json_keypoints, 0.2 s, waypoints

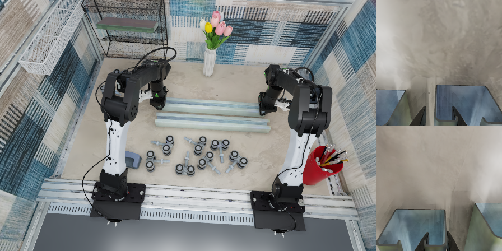R 406 -291 31, -1 1 -100, -100 1 1, 17. L 407 195 30, -2 0 -100, 100 0 -2, 26. Camera -191 41 877, 51 1 -86, 6 -100 2
{"right": {"points": [406.3, -291.6, 150.5, 424.1, -290.9, 30.4, 387.0, -290.5, 30.7]}, "left": {"points": [408.6, 195.1, 149.6, 429.7, 195.0, 29.3, 383.7, 195.0, 30.0]}}

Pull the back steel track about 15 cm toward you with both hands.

{"right": {"points": [407.3, -291.7, 144.5, 418.8, -290.9, 24.4, 392.4, -290.6, 24.7]}, "left": {"points": [408.9, 196.4, 174.9, 433.4, 195.0, 55.3, 388.6, 195.0, 54.6]}}
